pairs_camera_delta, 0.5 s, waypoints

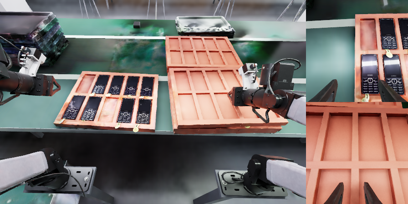R 328 -29 592, -3 -13 99, 100 -2 3, 34. L -384 -56 542, 4 0 100, 100 6 -4, 65. Camera 544, 0 -62 -78

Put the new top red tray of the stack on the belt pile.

R: position x=+1 y=+10 z=+16 rotation rx=-0.3 ry=+0.3 rz=+0.1 grip=-1 | L: position x=+0 y=+0 z=+0 rotation rx=+0.2 ry=-0.4 rz=+0.1 grip=+1
